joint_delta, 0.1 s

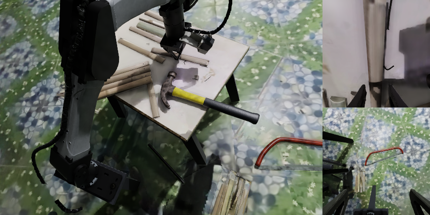R joints -13 78 98 -84 -6 -10, 278 -354 299, 46 0 -89, -1 -100 -1, 93. L joints -14 139 120 -71 0 78, 458 196 23, 1 0 -100, -100 4 -1, 35. Camera 56 0 547, 33 30 -89, 36 -91 -17

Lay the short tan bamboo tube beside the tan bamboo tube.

R500500500500500500501 L500508487510500497499
